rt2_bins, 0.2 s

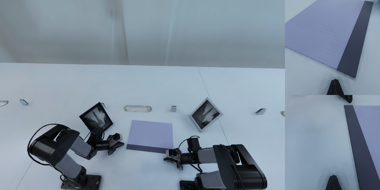R 135 -147 13, 4 87 -49, 100 -4 1, 0. L 213 128 13, 30 -81 -50, -94 -34 0, 0. Camera -105 -30 828, 68 5 -73, 5 -100 -1

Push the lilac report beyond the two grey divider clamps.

0 139 125 128 128 128 117 255 133 122 128 128 129 133 255
